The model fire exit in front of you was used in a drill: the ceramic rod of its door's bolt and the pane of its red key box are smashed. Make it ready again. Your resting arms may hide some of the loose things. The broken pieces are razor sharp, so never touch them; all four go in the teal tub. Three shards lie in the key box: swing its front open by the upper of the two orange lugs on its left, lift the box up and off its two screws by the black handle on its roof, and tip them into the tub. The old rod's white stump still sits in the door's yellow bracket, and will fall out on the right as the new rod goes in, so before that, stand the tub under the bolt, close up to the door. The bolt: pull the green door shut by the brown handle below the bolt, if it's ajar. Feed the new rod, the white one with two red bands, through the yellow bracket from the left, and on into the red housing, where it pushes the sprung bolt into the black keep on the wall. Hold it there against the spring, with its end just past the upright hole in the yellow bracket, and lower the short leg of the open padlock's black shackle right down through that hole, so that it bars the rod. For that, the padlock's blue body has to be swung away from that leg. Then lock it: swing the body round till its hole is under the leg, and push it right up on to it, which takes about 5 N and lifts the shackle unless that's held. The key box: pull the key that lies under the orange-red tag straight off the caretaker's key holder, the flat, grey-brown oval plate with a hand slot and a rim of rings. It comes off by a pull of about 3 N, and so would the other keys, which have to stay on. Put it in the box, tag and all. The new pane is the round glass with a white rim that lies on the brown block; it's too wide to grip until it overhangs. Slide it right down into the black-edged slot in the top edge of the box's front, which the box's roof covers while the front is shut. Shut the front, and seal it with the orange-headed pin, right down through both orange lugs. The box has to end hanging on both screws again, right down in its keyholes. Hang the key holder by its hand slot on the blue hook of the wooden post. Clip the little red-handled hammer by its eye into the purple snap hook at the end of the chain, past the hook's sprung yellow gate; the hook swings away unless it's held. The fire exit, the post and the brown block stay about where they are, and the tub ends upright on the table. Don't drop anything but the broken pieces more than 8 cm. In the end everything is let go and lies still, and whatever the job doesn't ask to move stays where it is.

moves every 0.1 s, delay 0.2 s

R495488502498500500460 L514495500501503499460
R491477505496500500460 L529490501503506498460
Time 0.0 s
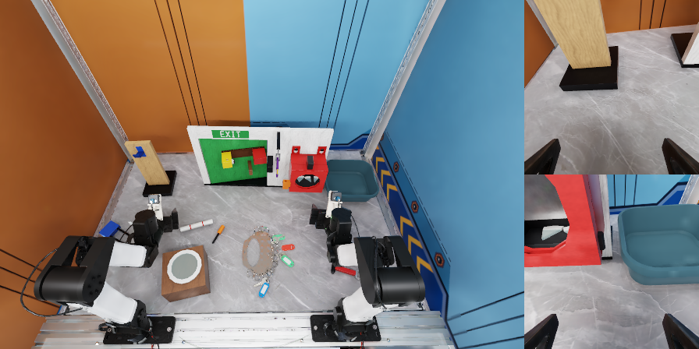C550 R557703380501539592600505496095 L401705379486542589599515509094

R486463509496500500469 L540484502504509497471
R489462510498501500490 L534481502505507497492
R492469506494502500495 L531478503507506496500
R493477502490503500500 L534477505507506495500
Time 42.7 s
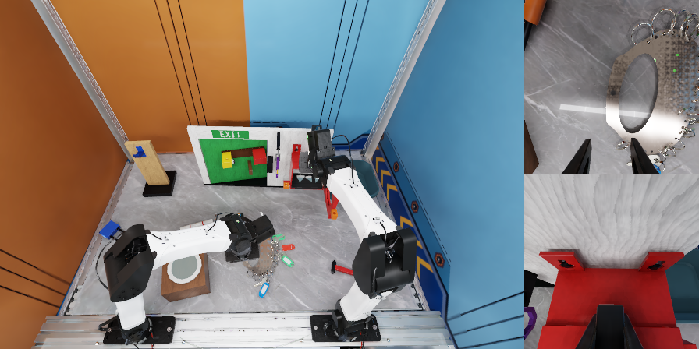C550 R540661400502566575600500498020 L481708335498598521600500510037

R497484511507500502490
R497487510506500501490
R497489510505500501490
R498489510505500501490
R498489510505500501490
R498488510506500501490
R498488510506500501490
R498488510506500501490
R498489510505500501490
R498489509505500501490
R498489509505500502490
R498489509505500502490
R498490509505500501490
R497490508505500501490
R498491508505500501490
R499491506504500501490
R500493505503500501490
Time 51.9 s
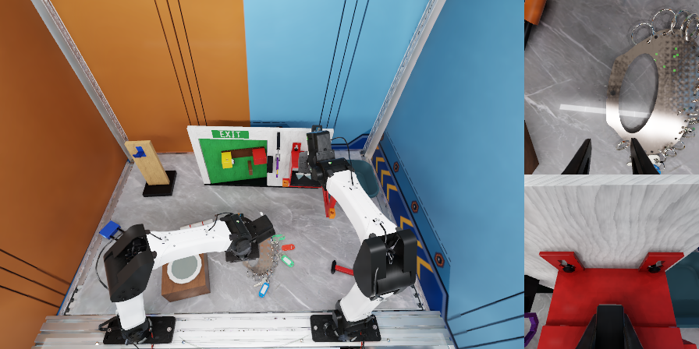C550 R539660401502563578600502496020 L481708335498598521600500510037

R501509496497500499490
R501509496497500499490
R501509496497500499490
R501509496497500499490
R501509496497500499490
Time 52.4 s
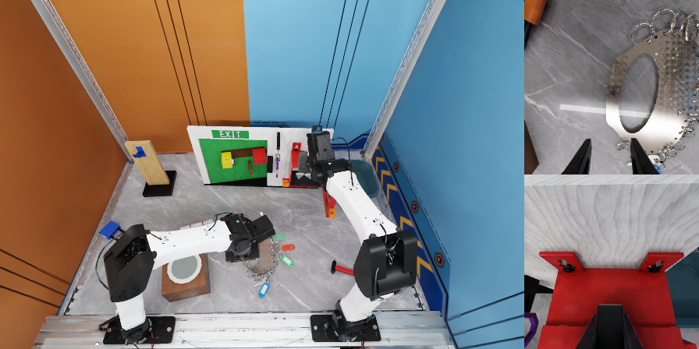C550 R539660401502562578600502496020 L481708335498598521600500510037

R501509497496500499490
R501508497496500499490
R501508497496500499490
R501508497496500499490
R501508497496500499490
R501508497497500499490
R501508497497500499490
R501508497497500499490
R501508497497500499490
R501508497497500499490
R501507497497500499490
R501510497496500499490
R501513497495500499490
R501516497495500499490
R501515497495500499490
R501513496495500499490
R501513496495500499490
R501514496495500499490
R501513496495500499490
R501513496495500499490
R501513496495500499490
R501513496495500499490
R501510497496500499490
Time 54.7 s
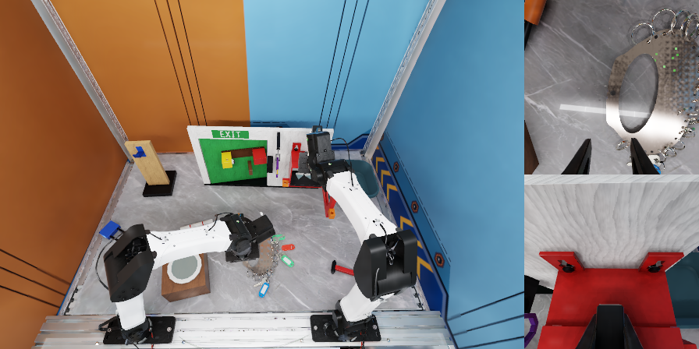C550 R539661401502563577600501496020 L481708335498598521600500510037

R501508499
R501508499
R501508499
R501508499
R501508499
R501507499
R501507499
R500507499
R500507499
R500507499
R500507499
R500506499
R500506499
R500506499
R499506499
R500506499
R500506497
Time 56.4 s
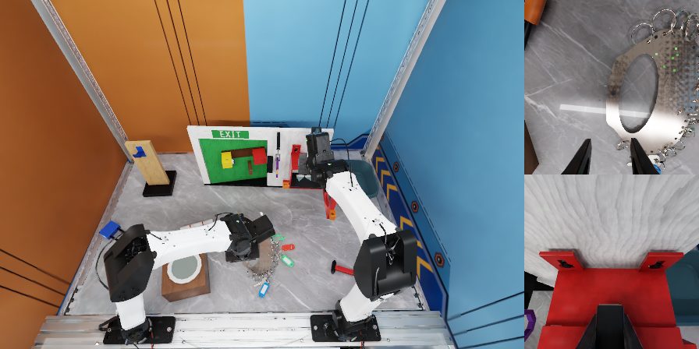C550 R539662401502564577600500496020 L481708335498598521600500510037

R500505496
R499504494
R500503493
R500502490
R501501488
R501501488
R500501485
R500500482
R500500481
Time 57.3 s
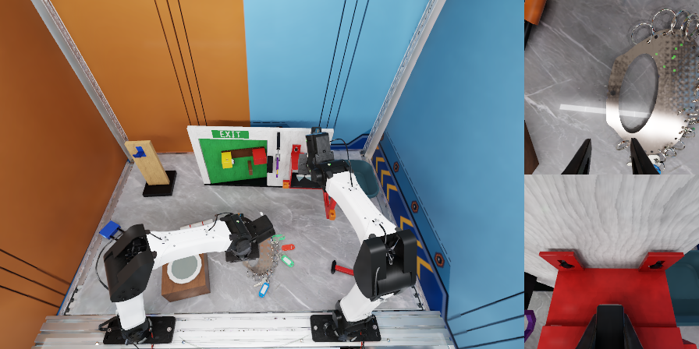C550 R539662400503563577600500496020 L481708335498598521600500510036

R501500483
R500478498508499500490
R496452518520498503490
R493443527525498504490
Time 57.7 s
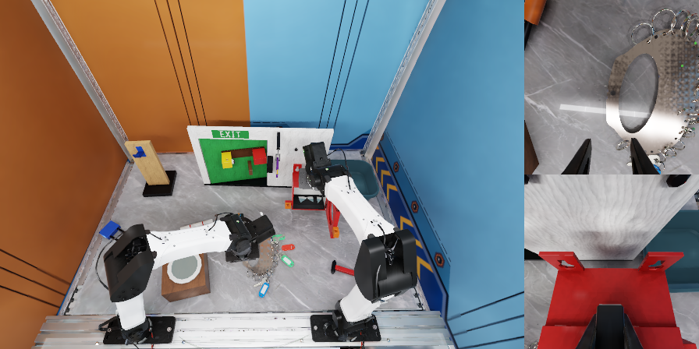C550 R541676388506580559600496495020 L481708335498598521600500510036

R493442527525498504490
R494443527525498503490
R494445527524498503490
R494451526522498503490
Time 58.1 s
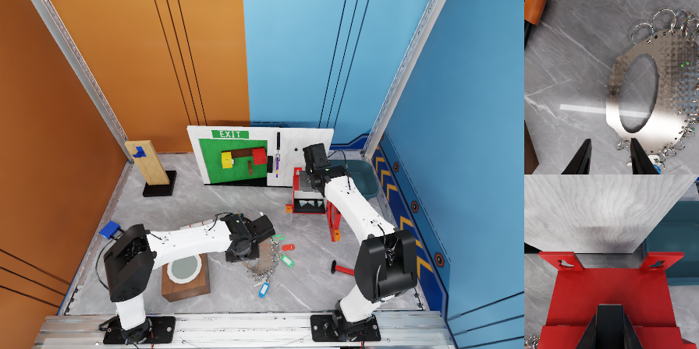C550 R541675389506579561600497495020 L481708335498598521600500510036

R495462524518499503490
R495475521514499502490
R496485516510500502490
R497490512507500501490
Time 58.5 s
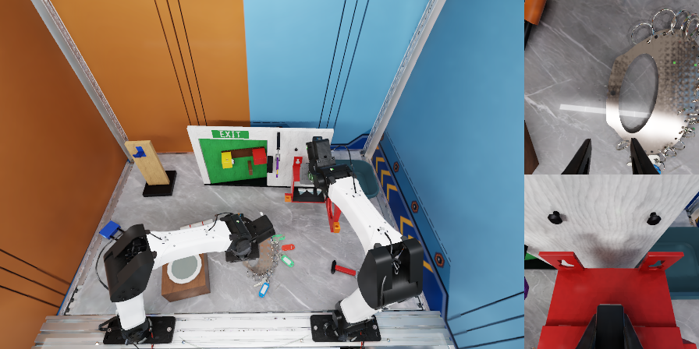C550 R540665392503570571600500496020 L481708335498598521600500510036

R498493509506500501490
R499496507504501501490
R499499504
R500502502
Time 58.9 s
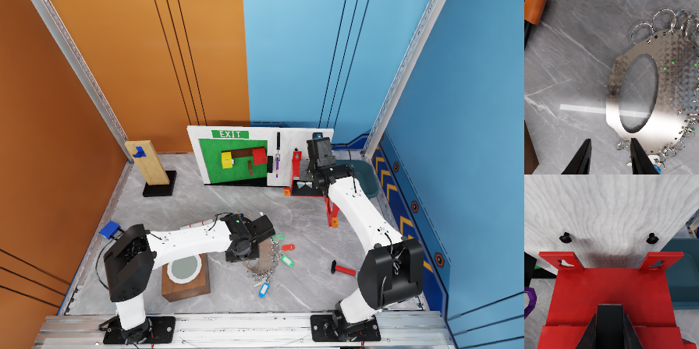C550 R539662395502566575600501497020 L481708335498598521600500510036

R501503500
R501505499
R501505499
R501505499
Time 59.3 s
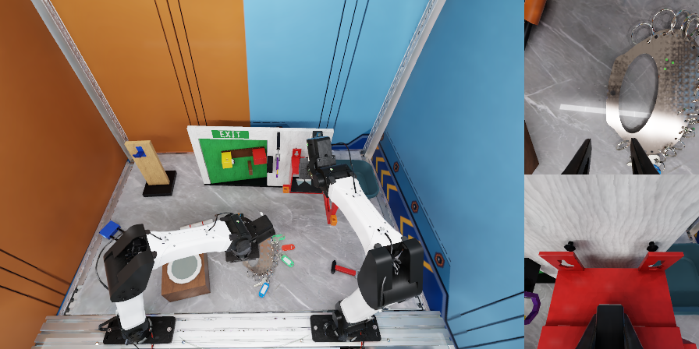C550 R539661395502565576600501496020 L481708335498598521600500510036

R501505499
R500505499
R500504499
R500505499
R511503490
R523501482
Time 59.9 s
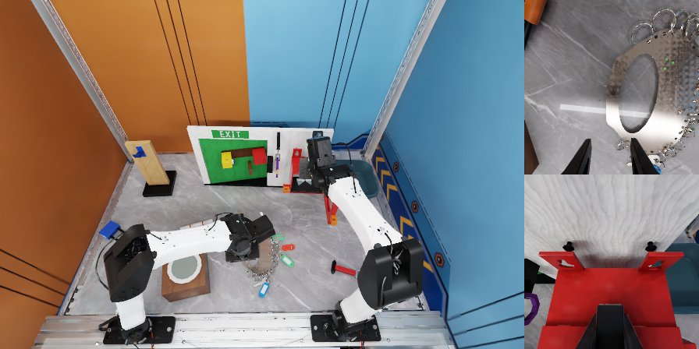C550 R539662395502565576600501496020 L481708335498598521600500510036

R535496478500501499490
R543485479503501499490
R537480483505500499490
R534483488505498499490
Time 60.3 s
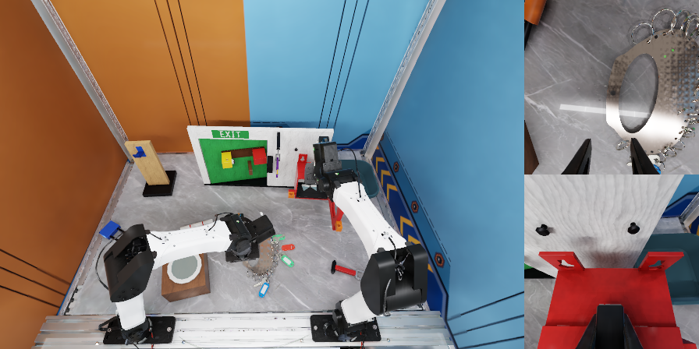C550 R549664391506566575600501491020 L481708335498598521600500510036

R534487492504497499490
R529489496503496499490
R532486503504497499490
R530483509506496499490
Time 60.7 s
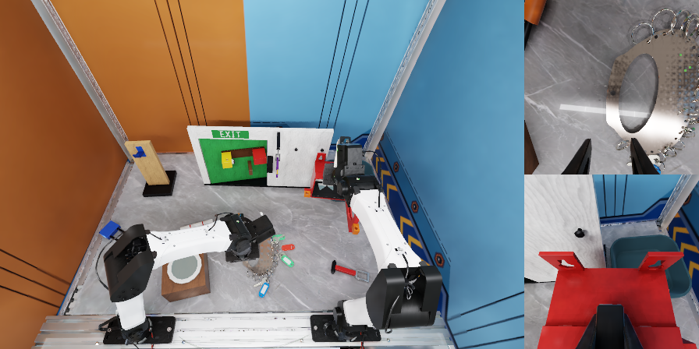C550 R564661388511564576599500486020 L481708335498598521600500510036

R526481512507495499490
R526478522508496499490
R525476531508496499490
R521476534508495499490
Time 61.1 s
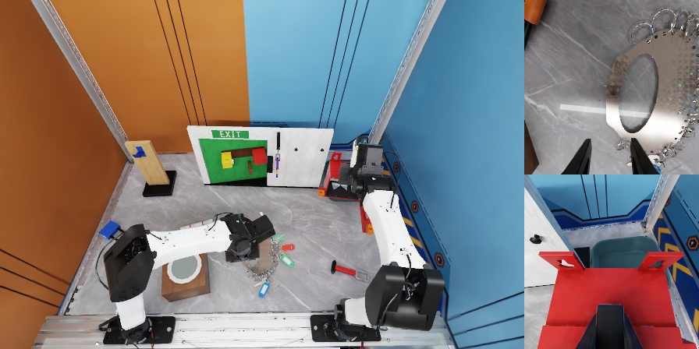C550 R574660388514563576599499483020 L481708335498598521600500510036

R521474537509495498490
R520473538510496498490
R517474536510496498490
R511470529517496497490
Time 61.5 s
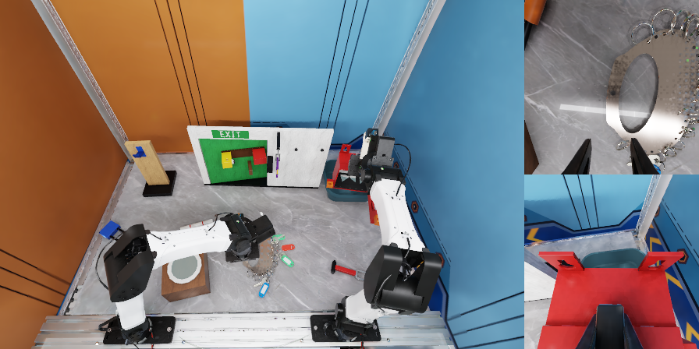C550 R583657399515560579598499482020 L481708335498598521600500510036

R506466520523495496490
R501465512529495495490
R498464505531495494490
R497458499534496493490
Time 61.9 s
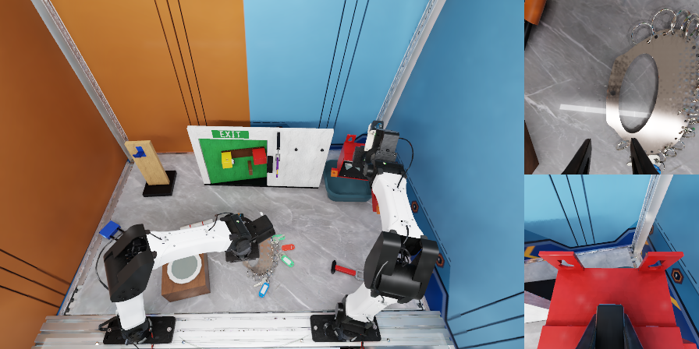C550 R586657404516551585598499482020 L481708335498598521600500510036

R497449499538496492490
R497446497541496492490
R497448494542496492490
R497452492542496492490
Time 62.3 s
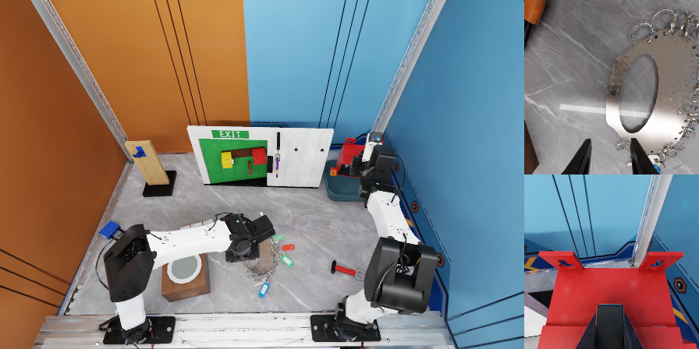C550 R585659402517532593598499482020 L481708335498598521600500510036

R496453491540496492490
R496451492536496492490
R496452493533496493490
R497460494529496494490
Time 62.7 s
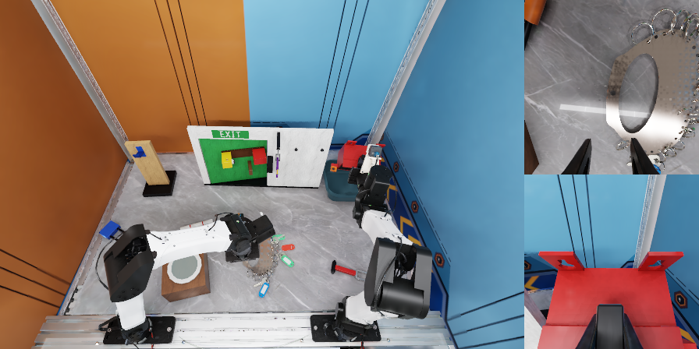C550 R585659399518508598598499482020 L481708335498598521600500510036

R497470493525497494490
R496478492522497495490
R496481492520497495490
R496481493516497496490
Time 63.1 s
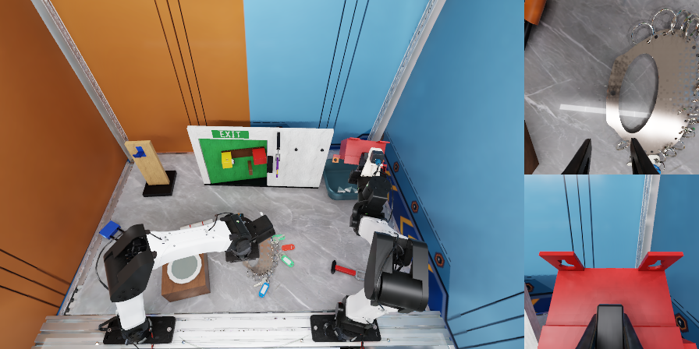C550 R585655398518487598598499482020 L481708335498598521600500510036

R496480495513497497490
R497480496510497497490
R497482497509497497490
R497486498507497497490
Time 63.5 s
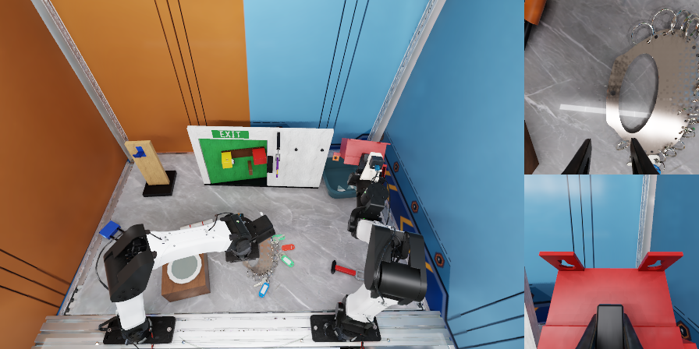C550 R584653397518480596598499482020 L481708335498598521600500510036

R497488498506497497490
R498490498505497498490
R498491498504498498490
R499494499
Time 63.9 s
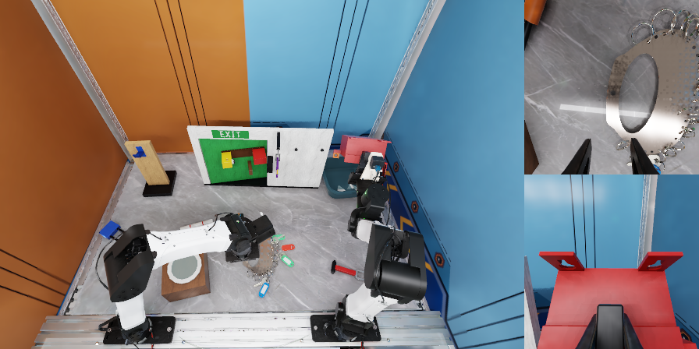C550 R584651397515475596599499484020 L481708335498598521600500510036

hold
hold
R501502501
R501502501
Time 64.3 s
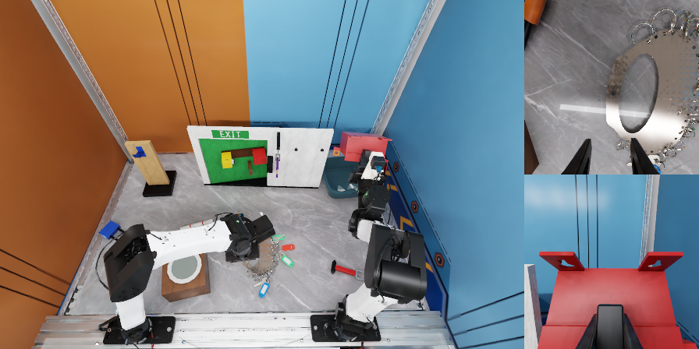C550 R583649397514473595599498485020 L481708335498598521600500510036

R501502501
R501502501
R501502501
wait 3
R500497506491500502490
R500493511484500503490
R500487515478500504490
R500479513477500503490
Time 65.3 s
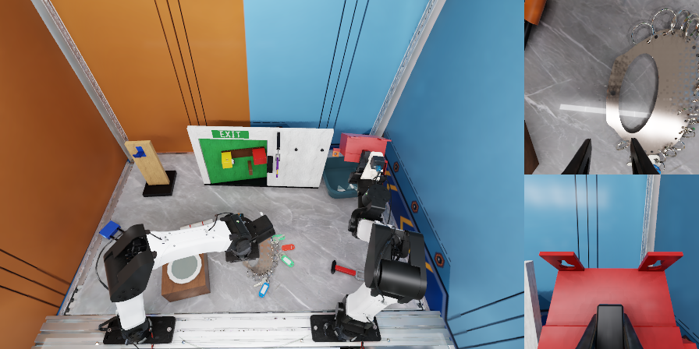C550 R584652398514481597599499485020 L481708335498598521600500510036

R501482511475500503490
R500494510472500504490
R499509508469500505490
R498516506467500505490
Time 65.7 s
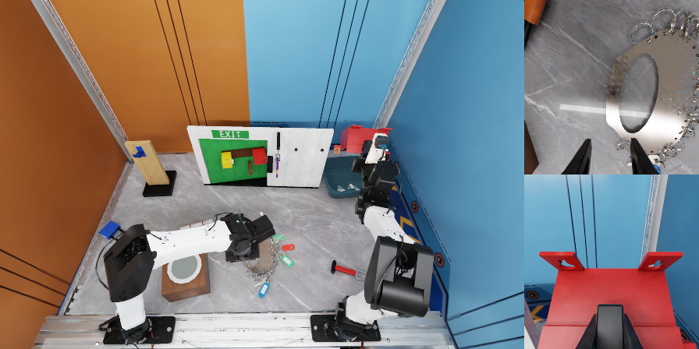C550 R585643404515499599599499485020 L481708335498598521600500510036

R498521503467500505490
R497525502467500504490
R495532497466500504490
R493537492466500504490
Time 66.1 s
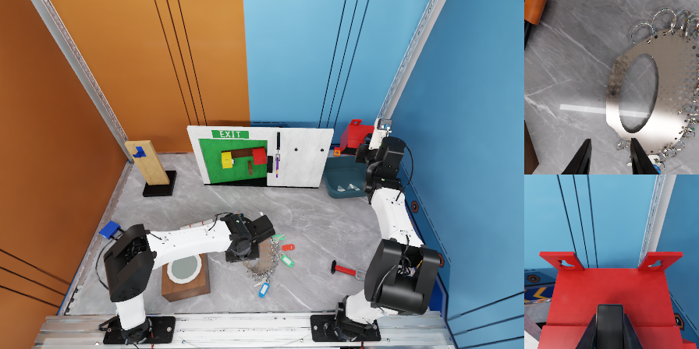C550 R586643408514528595599500485020 L481708335498598521600500510036

R484536478470499504490
R475531465476498503490
R476523466482497502490
R471512461488497501490
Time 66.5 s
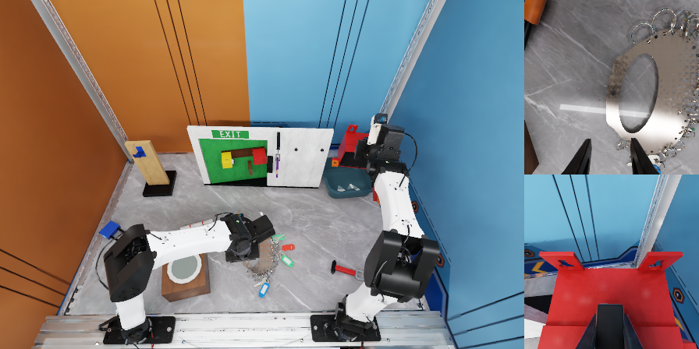C550 R584652406512550586599501485020 L481708335498598521600500510036

R469505457493497500490
R471502459495498499490
R466503463495498500490
R464505468495499500490
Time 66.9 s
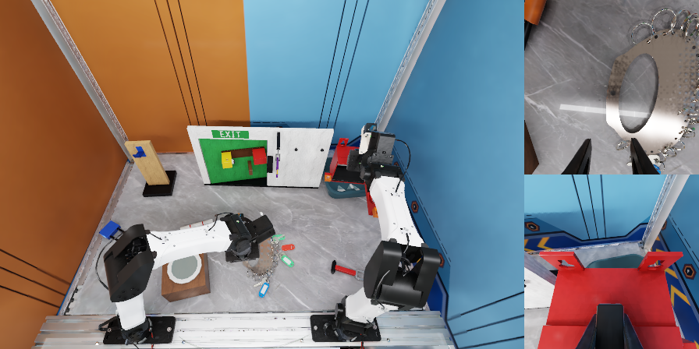C550 R576655397509557582599500489020 L481708335498598521600500510036

R467510471495499501490
R465512474494499501490
R464512477494500501490
R468510481494501500490
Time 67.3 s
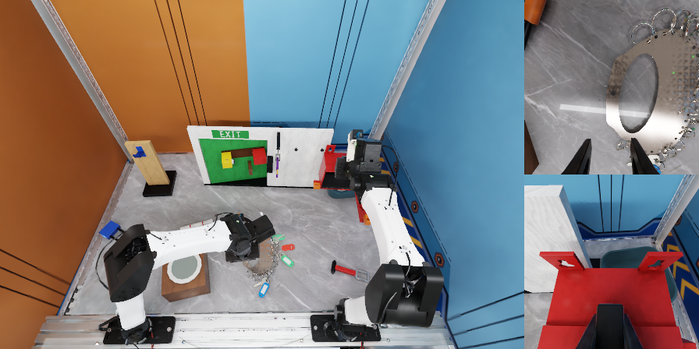C550 R564656391505558581600500494020 L481708335498598521600500510036

R465510485494501501490
R466510489494502500490
R472510491494503500490
R474511496494503500490
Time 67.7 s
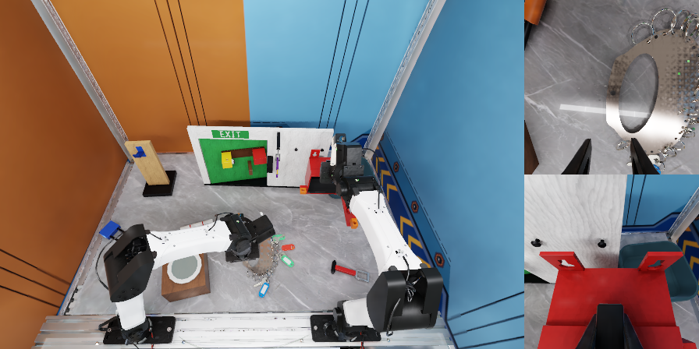C550 R549658389501560580600501498020 L481708335498598521600500510036

R479511501494504499490
R483508503495504498490
R485503502496503499490
R492499499497503499490
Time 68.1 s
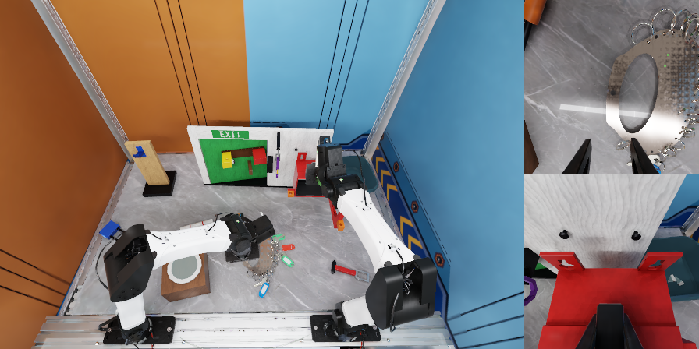C550 R540661391500563578600501499020 L481708335498598521600500510036

R499498501498504498490
R503499503497504498490
R504501504497504498490
R504501505497503498490
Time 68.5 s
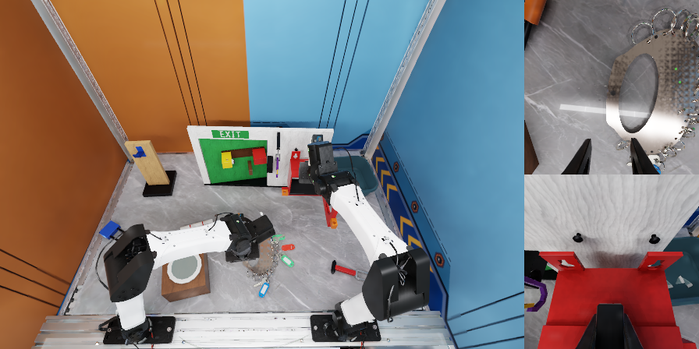C550 R538661392500563578600502499020 L481708335498598521600500510036

R505501503497503498490
R505500504498503498490
R505499503498502498490
R505498501498502498490
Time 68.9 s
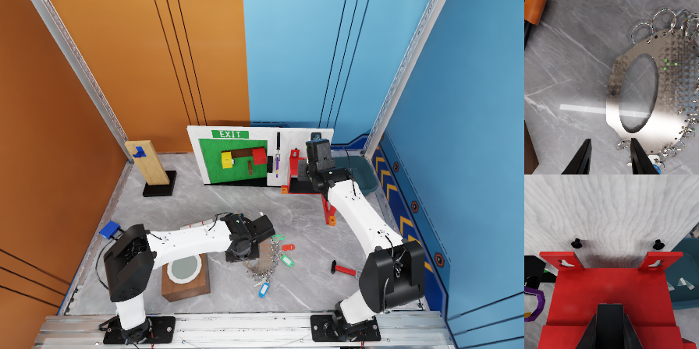C550 R538662395500563577600502499020 L481708335498598521600500510036

R505497500498502498490
R504496498498502498490
R504497497498502498490
R504499496498502498490
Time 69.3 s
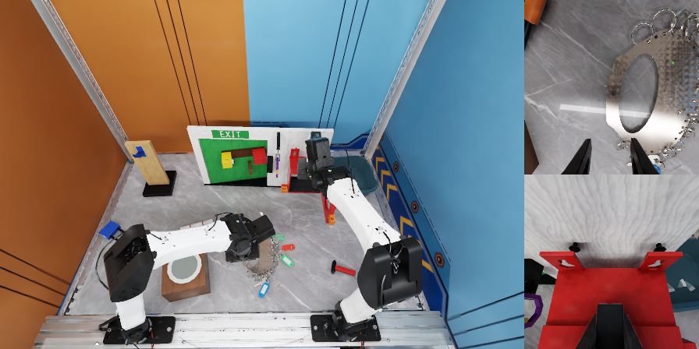C550 R538662396500563578600502498020 L481708335498598521600500510036

R504500496498502498490
R504500496498502498490
R504500496498502498490
R503501497
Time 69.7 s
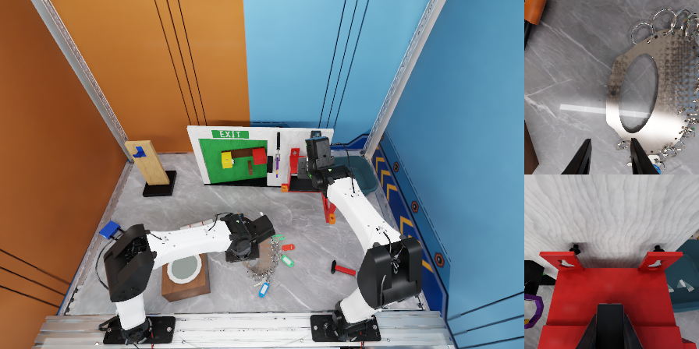C550 R538661396501564577600501497020 L481708335498598521600500510036

R502501498
hold
hold
hold
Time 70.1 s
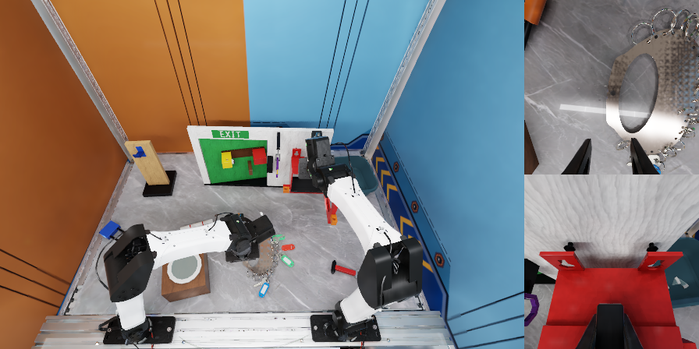C550 R539662395503565576600500496020 L481708335498598521600500510036

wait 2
R498498502
R496497503502500500490
R498497504
R500499505
R500499507
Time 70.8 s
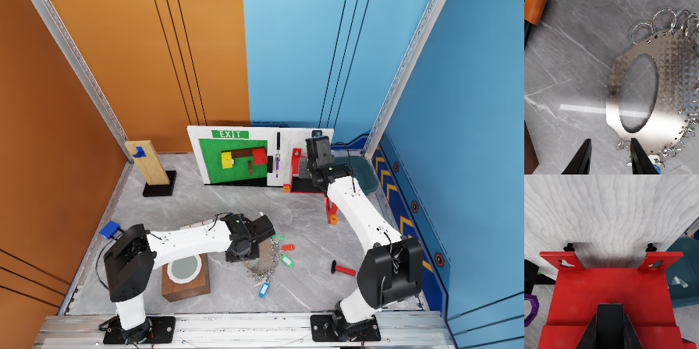C550 R539661396504564576600500495020 L481708335498598521600500510036

R499499508
R499498509
R499498508
R499497508
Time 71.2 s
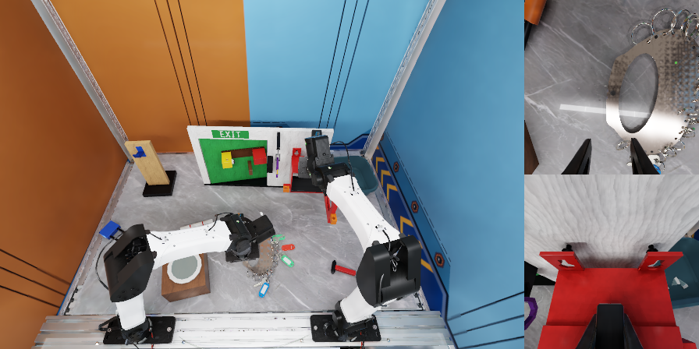C550 R539662397504565576600499495020 L481708335498598521600500510036

R499497508
R500497509
R500498510
R501499510
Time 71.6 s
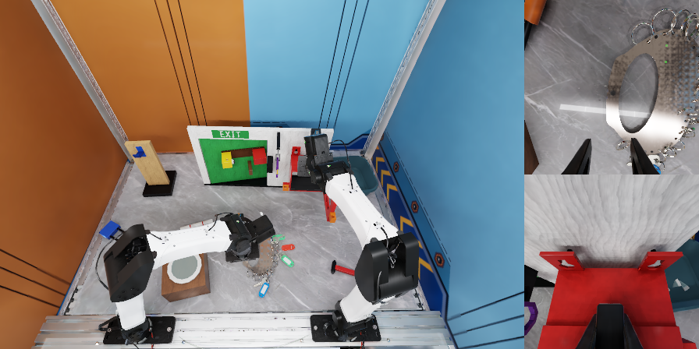C550 R539661398504565576600500495020 L481708335498598521600500510036

R500499510
R500498508
R500499507
R500499505
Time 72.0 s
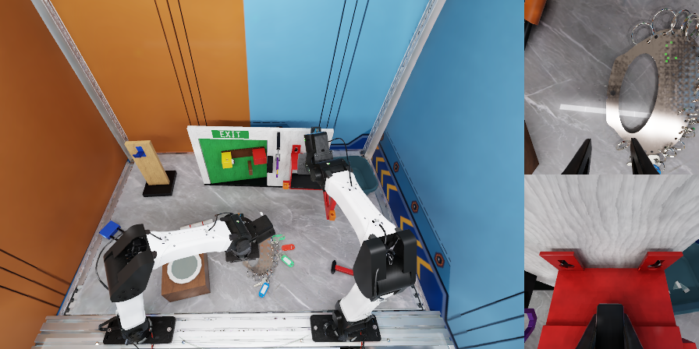C550 R539661400504564576600500495020 L481708335498598521600500510036

R499499504
R499499504
R499499503
R499499503
R498498502
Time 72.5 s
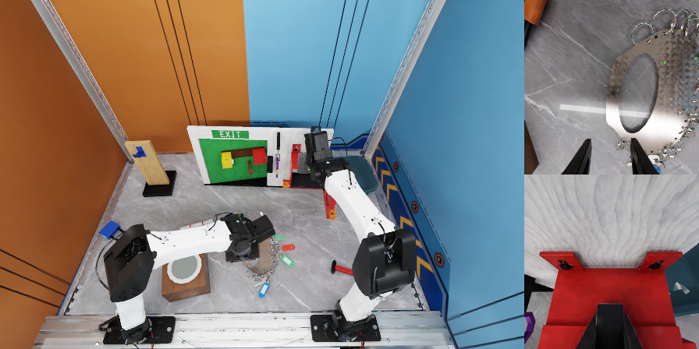C550 R540661401505564576600499495020 L481708335498598521600500510036

R497498501
R497499501
R498500500
hold
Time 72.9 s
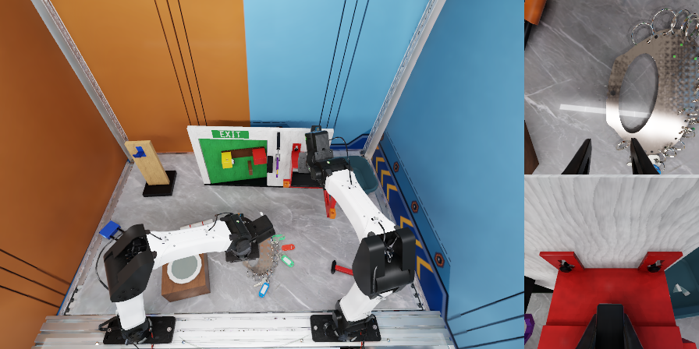C550 R539661402504564577600500495020 L481708335498598521600500510036

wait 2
R499504498
R498508497500500501490
R498509496
R499512496
R500513496
R500512496
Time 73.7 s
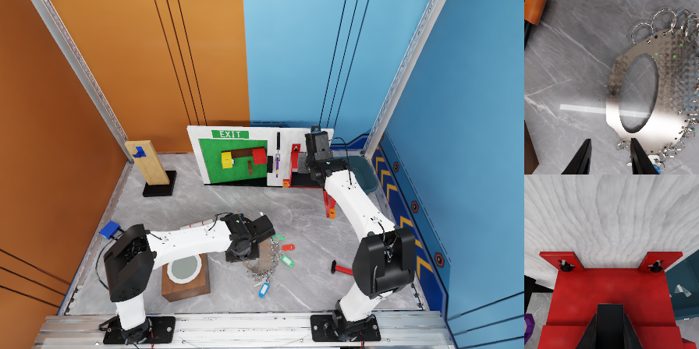C550 R539662402503564577600500496020 L481708335498598521600500510036

R501508497
R502504499
R502502499
R501503498
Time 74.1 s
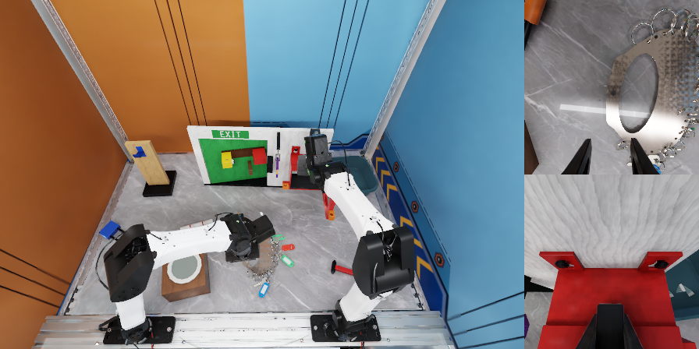C550 R539664402503564577600500496020 L481708335498598521600500510036

R500502498
R500503498
R500503498
R500503498
R500503498
R500502498
R500502498
R500502498
R500502498
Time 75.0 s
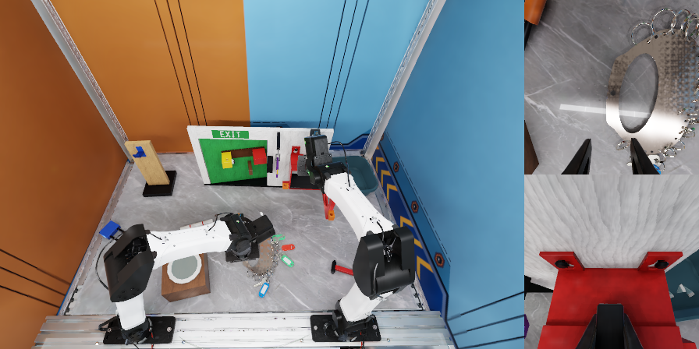C550 R539665402503563577600500496020 L481708335498598521600500510036

R500502499
R500502499
R500502499
R501501499
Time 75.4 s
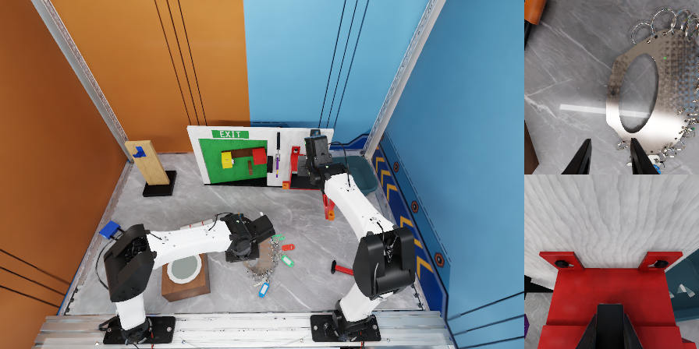C550 R539665402503563578600500496021 L481708335498598521600500510036

hold
R501502499
R501502499
R501501499499501500520 L500512502
R501501499499501500520 L500524504
R501502499499501500518 L500532505
R501506495496501499500 L500535506
R500500488495501499500 L501529507
R498492481495500499500 L502522508
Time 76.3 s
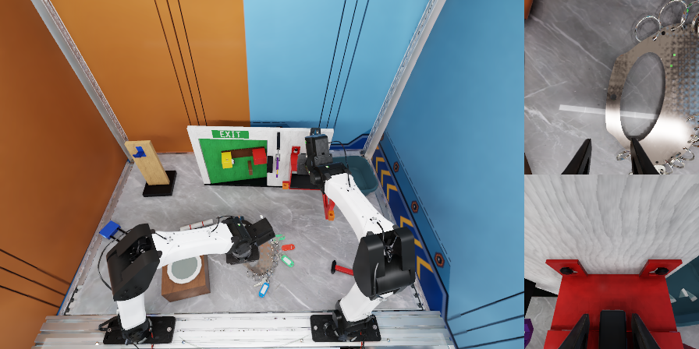C550 R539663403502561579600502496039 L480716335497598521599501510036

R498481472496500499500 L502518507
R498469466 L501517506
R497472471 L499515505
R497482470496493497500 L498511503
